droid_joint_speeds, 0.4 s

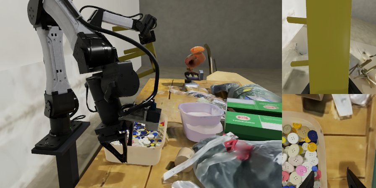R joints -38 85 48 -38 -10 -34, 249 -464 381, 31 -2 -95, -4 -100 0, 50. L joints 35 65 52 -19 -48 -41, 186 596 593, 3 94 -34, 96 7 26, 46. Camera 358 -947 668, -14 95 -27, 99 14 0

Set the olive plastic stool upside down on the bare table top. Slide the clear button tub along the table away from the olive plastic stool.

[-0.02, -0.07, 0.13, -0.22, -0.01, -0.02, 0.45, -0.37, -0.10, 0.15, -0.15, -0.17, 0.32, 0.99]
